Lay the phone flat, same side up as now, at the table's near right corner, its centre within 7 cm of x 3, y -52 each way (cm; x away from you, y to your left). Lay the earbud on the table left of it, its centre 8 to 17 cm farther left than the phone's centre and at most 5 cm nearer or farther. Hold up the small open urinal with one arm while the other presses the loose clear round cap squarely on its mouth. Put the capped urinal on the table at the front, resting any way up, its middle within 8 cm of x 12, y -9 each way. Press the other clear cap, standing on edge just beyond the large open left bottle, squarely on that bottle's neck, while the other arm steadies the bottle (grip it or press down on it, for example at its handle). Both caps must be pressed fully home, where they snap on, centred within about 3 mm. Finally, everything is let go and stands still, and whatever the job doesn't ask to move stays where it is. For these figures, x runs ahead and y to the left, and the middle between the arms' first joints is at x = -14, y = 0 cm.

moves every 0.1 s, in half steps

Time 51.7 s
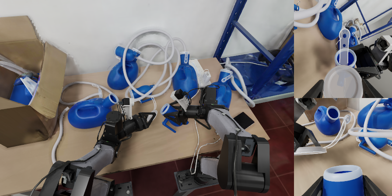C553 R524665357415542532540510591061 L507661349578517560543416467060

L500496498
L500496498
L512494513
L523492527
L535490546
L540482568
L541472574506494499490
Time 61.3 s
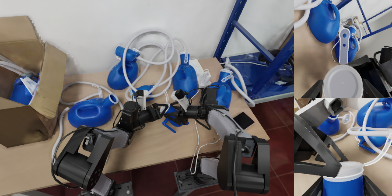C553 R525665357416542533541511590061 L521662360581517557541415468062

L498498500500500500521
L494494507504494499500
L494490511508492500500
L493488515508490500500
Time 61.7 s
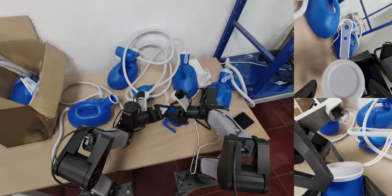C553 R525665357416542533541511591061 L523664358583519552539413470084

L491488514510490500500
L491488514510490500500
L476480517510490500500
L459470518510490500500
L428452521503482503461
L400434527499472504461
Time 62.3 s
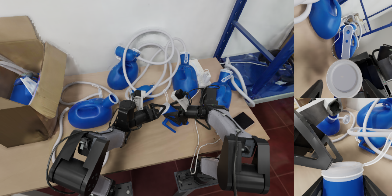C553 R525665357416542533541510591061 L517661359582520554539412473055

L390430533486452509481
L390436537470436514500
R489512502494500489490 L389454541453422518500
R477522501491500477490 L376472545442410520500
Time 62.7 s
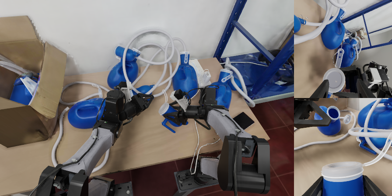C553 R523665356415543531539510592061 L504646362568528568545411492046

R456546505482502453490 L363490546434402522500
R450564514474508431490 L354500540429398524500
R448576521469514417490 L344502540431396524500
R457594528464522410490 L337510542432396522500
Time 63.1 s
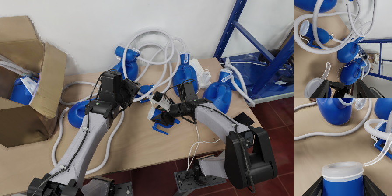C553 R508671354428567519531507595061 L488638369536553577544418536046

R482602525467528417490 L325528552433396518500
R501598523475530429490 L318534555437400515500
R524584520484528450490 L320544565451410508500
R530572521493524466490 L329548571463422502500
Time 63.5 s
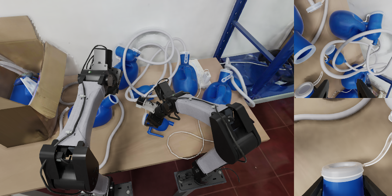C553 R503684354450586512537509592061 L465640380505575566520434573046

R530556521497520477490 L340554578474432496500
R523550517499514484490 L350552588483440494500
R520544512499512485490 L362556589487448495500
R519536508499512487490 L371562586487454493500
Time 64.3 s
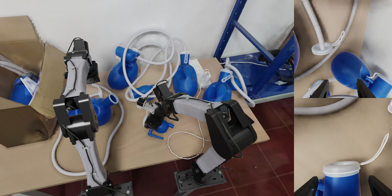C553 R504687356454588514540507591084 L435661403494588547481453586046

R526514502499510487500 L462616494459492501500
R533500499499510487500 L463606492460492504500
R545466491498510489500 L466586488468494505500
R556432486500510492500 L468570485472494508500
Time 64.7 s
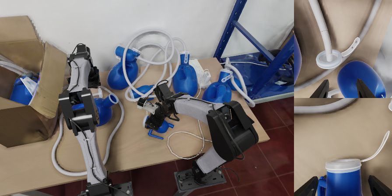C553 R505685355454588513541507591084 L434674404497594534478466592046

R545404481508510502500 L470548485479496510500
R527394481514510509500 L470534489485496511500
R507412475515508516500 L470530487487496512500
R499430475513510517500 L470530489487496512500
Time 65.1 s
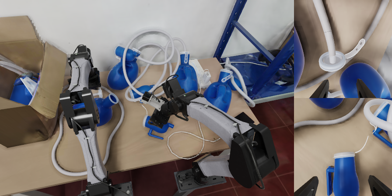C553 R508668352447581524542500591084 L434675403498595531478469593046

R498454483505512513500 L469530491489496512500
R497476485500510508500 L469530491489496512500
R502498490495510503500 L469532491489496512500
R507508495494510499500 L469532491489496512500
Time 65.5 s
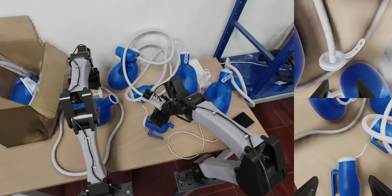C553 R506662350442577528543499590084 L434675403498595531478469593046

R509510498497510497500 L469532491489496512500
R510512500497508497500 L469532491489496512500
R510512500497508497500 L469532491489496512500
R510512502497508497500 L471530492490496510500
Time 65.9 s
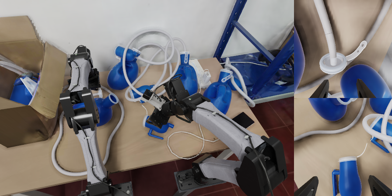C553 R506662350442577528543500590084 L433677403497596529477471593046

R510510502497508497500 L477520493492496510500
R510510502497508497500 L482506496496498509500
R512510503497508497500 L488496499498500508500
R512510503497508495500 L490494500500500508500
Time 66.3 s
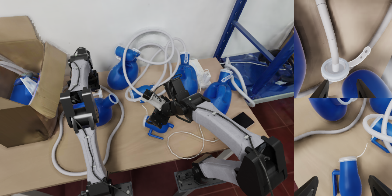C553 R506662350442577527543500590084 L431679402496596527477473593046

R512510503497508495500 L490498498498500508500
R511510505497508495500 L490500498498500508500
R511510505497508495500 L490500498498500508500
R511510505497508495500 L490500498499500506500
R511510505497508495500 L492500498499500506500
R511510505497508495500 L492500498499500506500
R511510505497508495500 L492500498499500506500
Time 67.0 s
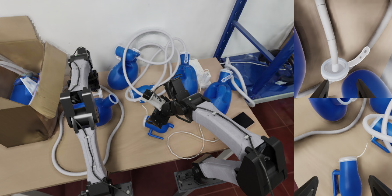C553 R506662350442577527544501590084 L431679402496596527477473593046

R512510503499508496500 L492500498499500506500
R510510502499506496500 L492500498499500506500
R508508502 L492500498499500506500
R505506503 L494500499
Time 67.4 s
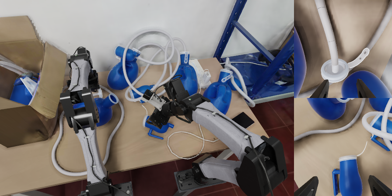C553 R507662350443577528545501589084 L430679402494596527477473593046

R505504503
R506504501
R505504503
R505504503
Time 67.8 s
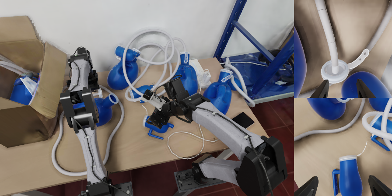C553 R507662350443577528545501589084 L430679402493596527477473593046

R506504501
R506504501
R506504501 L497514497496502491500
R506504501 L493530496492504482500
R506504501 L493546496488504473500
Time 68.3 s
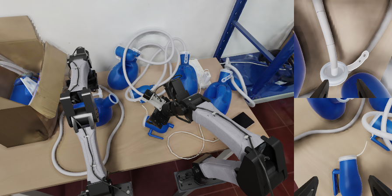C553 R507662350443578528546501589084 L428680403495597525477474594046

R504504501 L496560491486506468500
R504504501 L509558488488506473500
L521548488492506480500
L525534497497504485500
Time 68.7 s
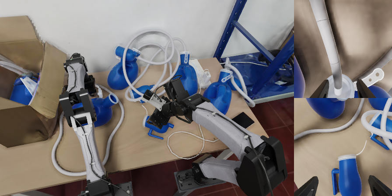C553 R507663350444578528546501589084 L426689401503598519475482595046

L525532499500504490500
L521526505502504490500
L519516506504502493500
L516502512508502493500
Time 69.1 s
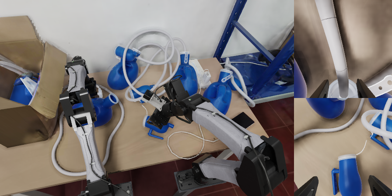C553 R507663350444578528546501589084 L427693400505598517475485596046

L516502510506502493500
L515500507506502493460
L515496507506502493460
L517498508506502493477
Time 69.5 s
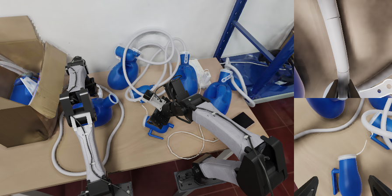C553 R507663350444578528546501589084 L427693400505598517475484596015

L517498508503502495486
L517498508503502495486
L515498507505502495486
L513498507505502495490
L513498507503502495490
L513498505503502495490
L513496507505502495490
L513496507505502495490
L515496507505502495490
L515498507503502495490
L513498507503502495490
L513498507505502495490
L513496507505502495490
L515498507503502495490
L513498507503502495490
L513496507505502495490
L513496507505502495490
L515498507503502495490
L515498507503502495490
L513496507505502495490
L513496507505502495490
L513498507503502495490
L513498507503502495490
L513496507505502495490
L513496507505502495490
L515498507505502495490
L515496507505502495490
L515496507503502495490
L513480505507504497490
L513460507512504503490
L515426507516508510490
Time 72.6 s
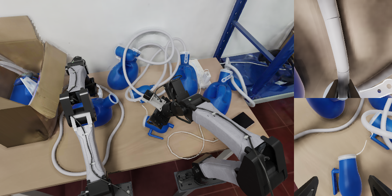C553 R507663350444578528546501589084 L427693400505598517476484596015

L515392507523510515490
L521356509530516523490
L527326508539522529490
L544312497544534532490
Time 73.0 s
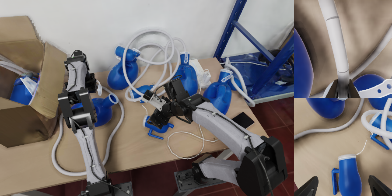C553 R507663350444578528546501589084 L429679399498597524484476596015

L556314486548544535490
L568326480549558537490
L571336483549568539490
L572360489544582542490
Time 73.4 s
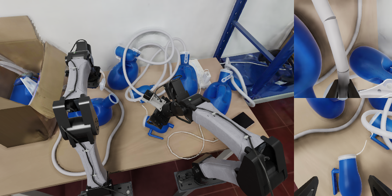C553 R507663350444578528546501589084 L439658393493591541515460590015

L573382493539592545490
L573412495531600548490
L575428496526604549490
L577434496524608548490
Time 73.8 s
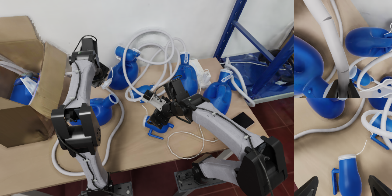C553 R507663350444578528546501589084 L448650390496587549562463570014

L579434495525610546490
L582432491525612546490
L587432486523614544490
R486498489503504507460 L589440476524614542490
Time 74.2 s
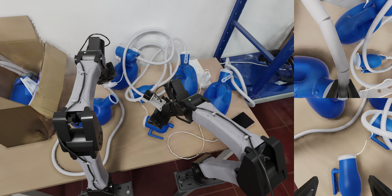C553 R507663350444578528546501589075 L458647390503586551594480527014

R474494478508506512460 L589448468523616538490
R444486457517516526460 L586456455523618534490
R415474447526524539460 L586464445524618530490
R386470459533536548465 L586476435525620524490
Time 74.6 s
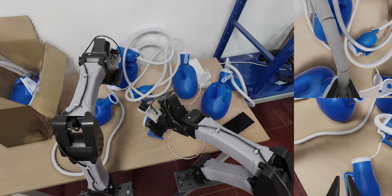C553 R499665337438571533546499589007 L467646384515586548597497474014

R368464486537548557487 L589484429527622518490
R367460528537558555500 L587486431528618512490
R373458556535564555500 L586486435529614508490
R394452571532560552500 L567492457522600501490
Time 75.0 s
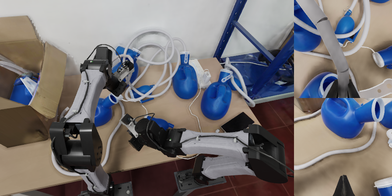C553 R481669332435558548556494583000 L474650376528587540575506434014

R410444566528552549500 L550500476515588495490
R427434552525540546500 L527508500506568489490
R436432539520530539500 L512520519499550485490
R455436529516522532500 L503516525495534485490
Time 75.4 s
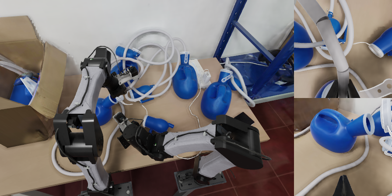C553 R471668339439544566572494570000 L476655377539588528547508412014

R469448522511514525500 L507506516498526483490
R478460516506510520500 L518488504501518484490
R481470512505508515500 L523478497503514484490
R481474510503506513500 L526476495503510484490
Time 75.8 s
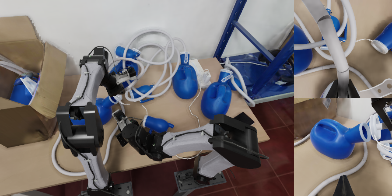C553 R470665340439539569574496567000 L474657378540588524541506409014

R482478508504506511500 L526478495503508484490
R482480508504506509500 L524482495501506484490
R482480508504506509500 L524484495501506484490
R482480506502504509500 L524482495501506484490
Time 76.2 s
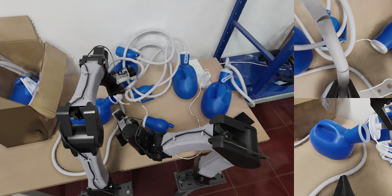C553 R470665341439538570574496567000 L475657378541588524540506409014

R480480506502504509500 L523484497501506484490
R480480506502504509500 L523484497501504484490
R480480506502504509500 L523482499501504484490
R480480506502504509500 L523482499503504484490
R480480506502504509500 L523482499503504484490
R485482505502504509500 L523482497503504484490
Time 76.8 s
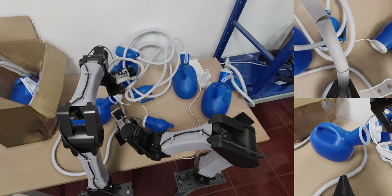C553 R468664341440537570575497566000 L475657378541588524540506409014

R491488502503502507500 L523482499503504484490
R496494501 L523482497503504484490
L523482497503504484490
L523482497503504484490
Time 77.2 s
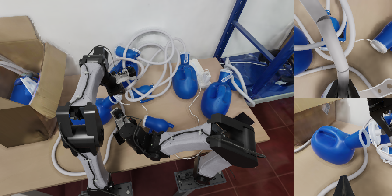C553 R467662341439535571576498565000 L475657378541588524540506409014

L523482499503504484490
L523482499503504484490
L521484498503504486490
L519484498503504486490
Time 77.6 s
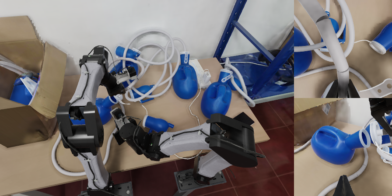C553 R467662341439535571576498565000 L475656378542588524540505408014

L519484498503504486490
L519484498503504486490
L517486498503504488490
L516486499503502488490
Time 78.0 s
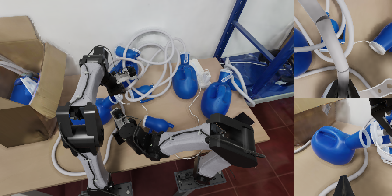C553 R467662341439535571576498565000 L475656378543587524540505408014

L516486499503502488490
L516486499503502488490
L517486498503502488490
L517486498503502488490
L515486499502502490490
L513488499502502490490
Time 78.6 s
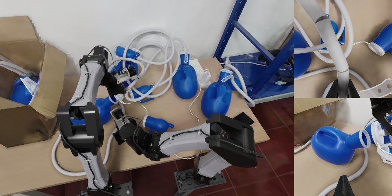C553 R467662341439535571576498565000 L476656378544587523539505408014

L511488498502502492490
L511488498502502492490
L511488498502502492490
L511488498502502492490
L511488498502502492490
L511488498502502492490
L511488498502502492490
L508490500501502494490
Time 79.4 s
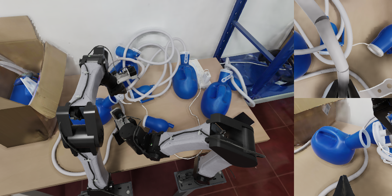C553 R467662341439535571576498565000 L477656378546586523539504408014

L506490499
L504492501
L502494498
L502496498
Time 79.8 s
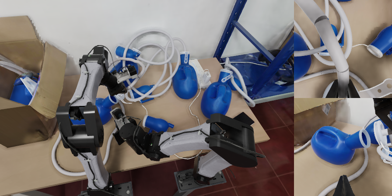C553 R467662341439535571576498565000 L477655378547585523539504408014

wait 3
R486496507505498497500 L492504498503498497490
R470492516511496496500 L484512497
R434476533524492491500 L479518495
R403454551537488490500 L479518495
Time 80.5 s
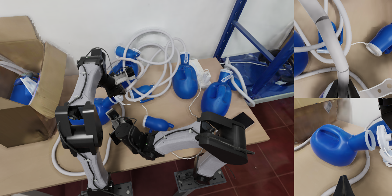C553 R461664343439534572574491567000 L475657377548585522540501409014

R378438563548484488500 L488506499506500499490
R370430570554482487500 L493500503508502500490
R372438572549482482500 L498498502508502500490
R376446571542482476500 L500498502508502502490
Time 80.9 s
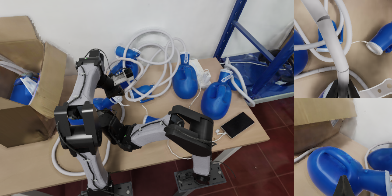C553 R440657354437522575568470567000 L474658377549584522540501408014

R399474568513490468500 L498498502506500501490
R422506567487498456500 L498498502506500501490
R451548557464506447500 L498498502506500501490
R471584549449510442500 L498498502506500501490
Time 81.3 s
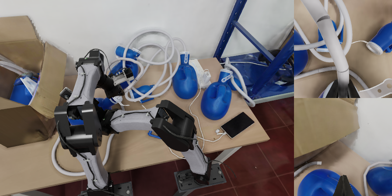C553 R425648364439525575566463565000 L474658377549584522540501408014

R498612528454508449500 L498498502506500501490
R518620510464504459500 L498498502506500501490
R539634492470500461500 L498496502506500501490
R537628488472498461500 L498492502506500501490
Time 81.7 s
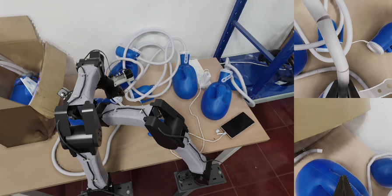C553 R423659367449548572561461569000 L474659377549584522540501408014

R538628484474496461500 L496492501
R543632483474496461500 L494496499
R540616486477496466500 L493502496
R540614486477498466500 L493508496
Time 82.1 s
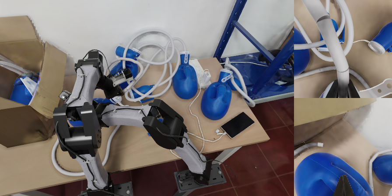C553 R424663366451551571559460570000 L473658377549584524540503409014

R540612486477498466500 L492508498
R540612486478498469500 L491508496
R537610488478498469500 L489508494
R537610488478498469500 L489510494
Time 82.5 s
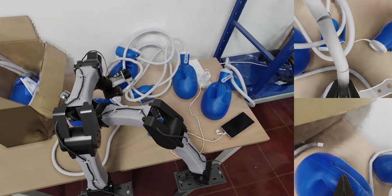C553 R424663366451551570559461570000 L472659377549583525540504408014

R540612486479498467500 L478520489492498507490
R540612486479498467500 L467530485490496510490
R540612486479498467500 L459536483487494514490
R540612486479498467500 L453542480484490517490
